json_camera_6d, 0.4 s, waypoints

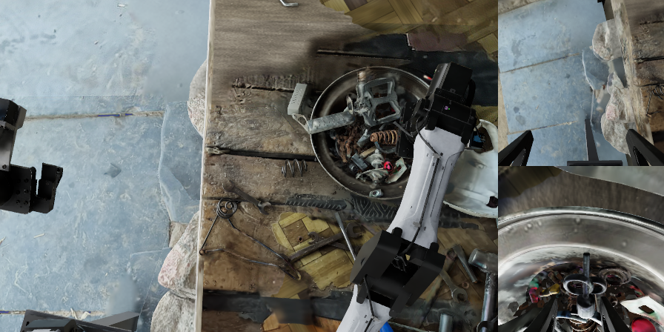R 316 -58 1038, 7 6 100, -17 99 -4, 42. L -331 2 777, 8 -26 96, 98 21 -3, 95. Camera 1068, 0 -21 -98
{"right": {"position": [0.316, -0.058, 1.038], "rotation": [0.984, 0.163, -0.076, -0.167, 0.985, -0.043], "gripper": 0.042}, "left": {"position": [-0.331, 0.002, 0.777], "rotation": [0.191, -0.944, -0.268, 0.978, 0.206, -0.027], "gripper": 0.095}}

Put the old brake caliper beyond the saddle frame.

{"right": {"position": [0.316, -0.052, 1.043], "rotation": [0.983, 0.172, -0.068, -0.177, 0.982, -0.067], "gripper": 0.041}, "left": {"position": [-0.331, 0.002, 0.777], "rotation": [0.191, -0.944, -0.268, 0.978, 0.206, -0.027], "gripper": 0.095}}
